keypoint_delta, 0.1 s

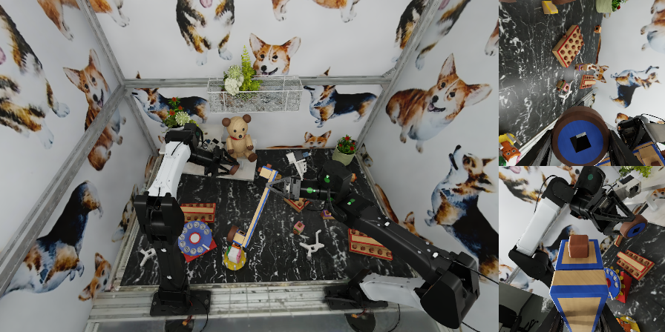R 64 535 386, -97 10 21, 21 75 63, 31. L -67 603 515, 85 53 5, 52 -85 11, 51. Camera 884, 0 76 65, 100 0 0

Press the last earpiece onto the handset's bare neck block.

R500495500506520523493473484 L512458478490505491541438497
